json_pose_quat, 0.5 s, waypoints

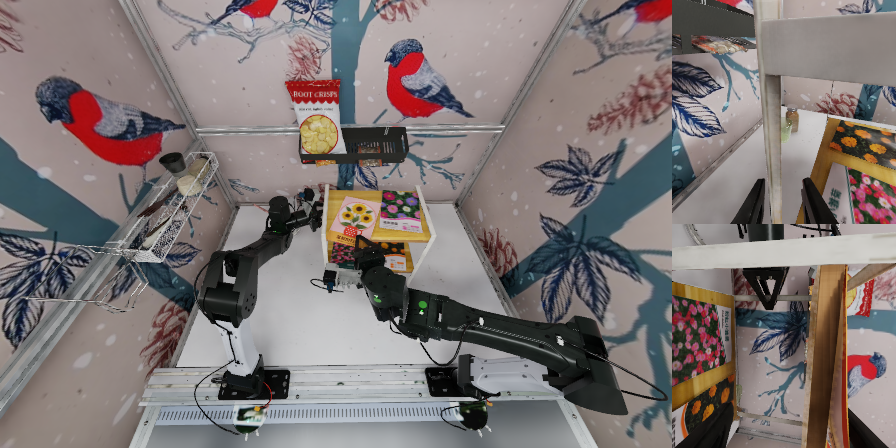R 273 1 310, 95 25 -17, 17 2 98, 66. L 483 78 245, 38 -92 -1, -92 -38 1, 27. Camera -52 63 796, 65 0 -76, -1 -100 0
{"right": {"position": [0.273, 0.001, 0.310], "rotation": [0.386, 0.477, 0.599, 0.515], "gripper": 0.066}, "left": {"position": [0.483, 0.078, 0.245], "rotation": [0.392, 0.592, -0.392, 0.584], "gripper": 0.027}}

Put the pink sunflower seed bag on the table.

{"right": {"position": [0.261, -0.007, 0.327], "rotation": [0.430, 0.448, 0.575, 0.533], "gripper": 0.050}, "left": {"position": [0.485, 0.080, 0.242], "rotation": [0.388, 0.596, -0.387, 0.587], "gripper": 0.010}}
